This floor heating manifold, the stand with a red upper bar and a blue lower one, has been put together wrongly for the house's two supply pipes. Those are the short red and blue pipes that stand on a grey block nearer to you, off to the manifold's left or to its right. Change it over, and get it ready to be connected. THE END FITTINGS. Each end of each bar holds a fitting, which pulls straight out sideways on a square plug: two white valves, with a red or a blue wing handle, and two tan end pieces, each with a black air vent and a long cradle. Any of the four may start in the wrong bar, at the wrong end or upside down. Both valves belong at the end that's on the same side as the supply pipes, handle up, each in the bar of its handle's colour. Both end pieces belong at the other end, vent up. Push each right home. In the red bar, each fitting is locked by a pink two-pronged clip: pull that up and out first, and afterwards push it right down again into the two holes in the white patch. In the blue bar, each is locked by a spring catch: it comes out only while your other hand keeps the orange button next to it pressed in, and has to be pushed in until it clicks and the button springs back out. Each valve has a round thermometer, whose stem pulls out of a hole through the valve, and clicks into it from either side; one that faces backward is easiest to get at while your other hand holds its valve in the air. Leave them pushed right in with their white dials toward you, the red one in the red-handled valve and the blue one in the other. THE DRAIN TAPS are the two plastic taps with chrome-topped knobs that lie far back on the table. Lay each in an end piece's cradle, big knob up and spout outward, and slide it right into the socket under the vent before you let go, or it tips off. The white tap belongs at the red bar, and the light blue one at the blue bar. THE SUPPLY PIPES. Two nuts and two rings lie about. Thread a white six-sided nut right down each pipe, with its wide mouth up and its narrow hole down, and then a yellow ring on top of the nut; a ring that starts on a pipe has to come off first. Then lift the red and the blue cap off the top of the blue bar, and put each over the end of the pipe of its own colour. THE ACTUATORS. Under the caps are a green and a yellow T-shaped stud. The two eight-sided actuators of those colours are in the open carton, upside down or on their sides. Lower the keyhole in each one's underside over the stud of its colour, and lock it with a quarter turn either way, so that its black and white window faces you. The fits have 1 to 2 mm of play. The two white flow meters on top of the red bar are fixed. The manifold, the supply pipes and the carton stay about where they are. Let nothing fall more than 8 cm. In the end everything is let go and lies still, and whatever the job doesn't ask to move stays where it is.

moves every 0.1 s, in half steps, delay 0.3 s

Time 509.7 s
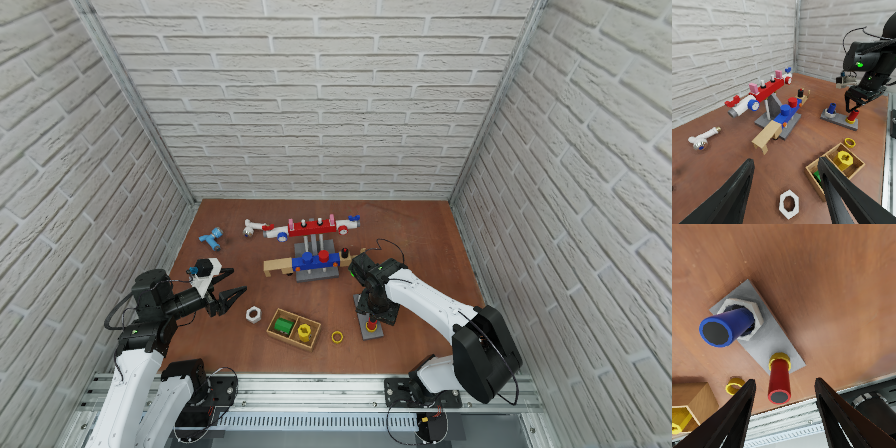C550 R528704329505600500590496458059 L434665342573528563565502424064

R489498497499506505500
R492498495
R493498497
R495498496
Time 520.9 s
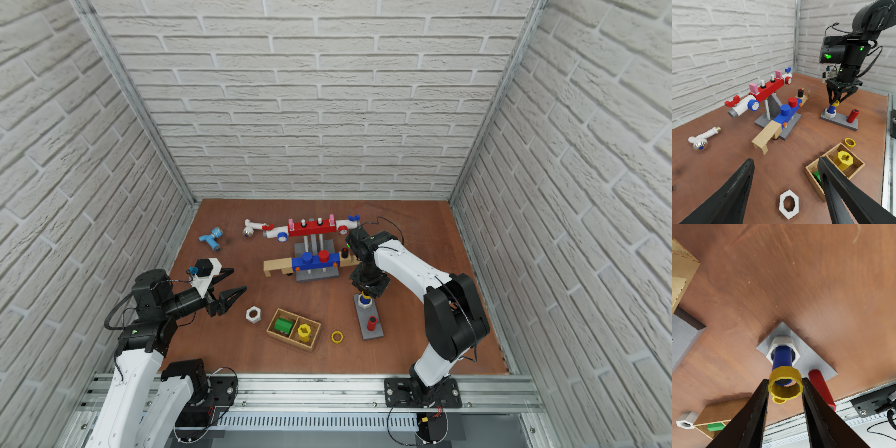C550 R522700349500600500581500441032 L435665342573528563565502424063

R491486501
R490488503
R490488503
R490488503
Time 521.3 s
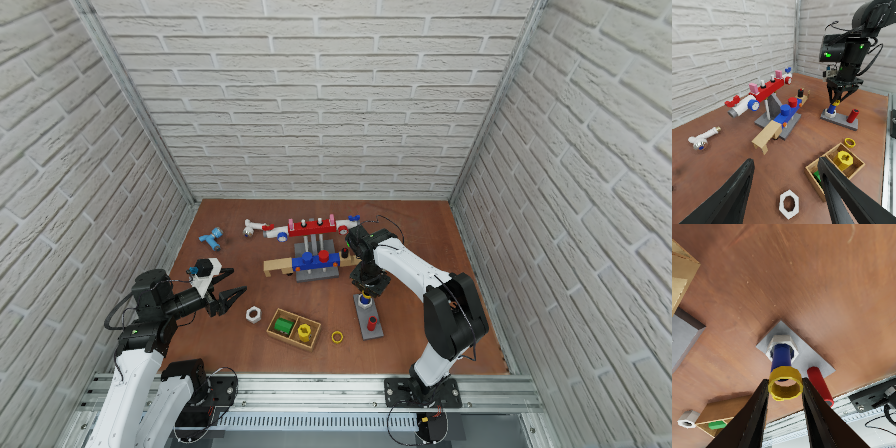C550 R522699349501600498580498441032 L435665342573528563565502424063

R491488501
R491488501
R491490501
R495494499
R495502499499500503490
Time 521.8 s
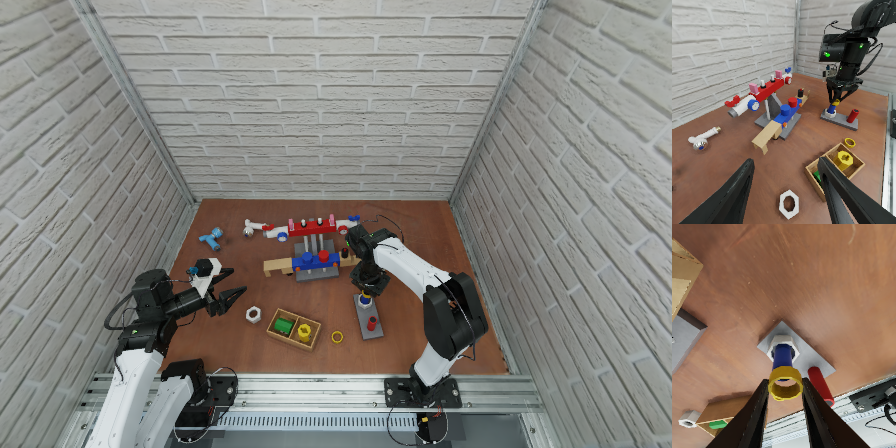C550 R522698349500600499580499441032 L435665342573528563565502424063

R495510499
R496510500
R497510499
R499510498
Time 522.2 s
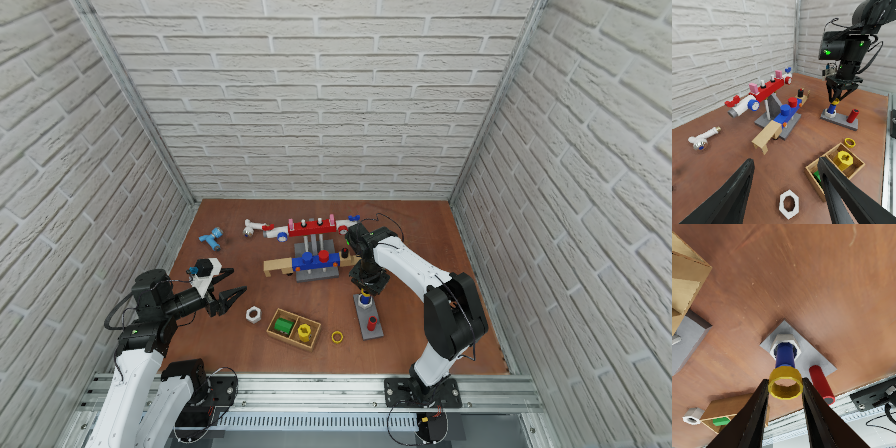C550 R522698349500600499580500440032 L435665342573528563565502424063

R500508496
R500508496
R500508496
R500508496
R501508497
R502508496
R501506497
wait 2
